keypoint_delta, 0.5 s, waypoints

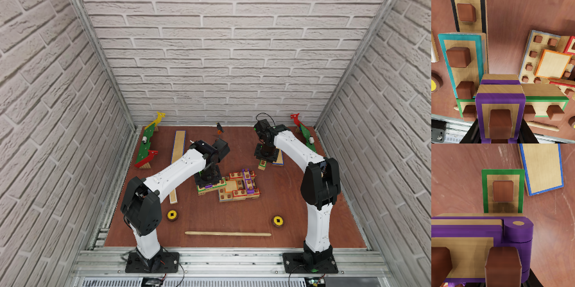R 240 788 539, 7 98 18, 93 0 -36, 31. L -29 745 387, -1 100 7, 96 -1 26, 31. Camera 903, 0 78 63, 100 0 0

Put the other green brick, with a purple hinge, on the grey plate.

R500500500529500488471500511 L524539507478501469537501491
